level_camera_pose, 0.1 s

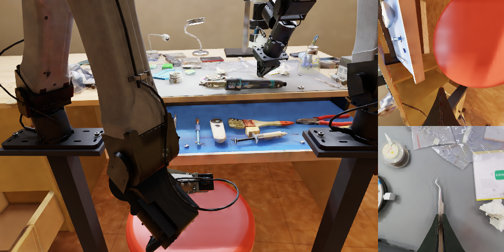R 238 245 813, -18 89 42, 93 1 37, 8. L -75 354 387, 8 71 70, 2 70 -72, 0. Camera 270, -2 48 88, 100 3 0
R560561453482589542593501537008 L481589347508571570502570428000

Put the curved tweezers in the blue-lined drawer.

R553542457479583552593499538000
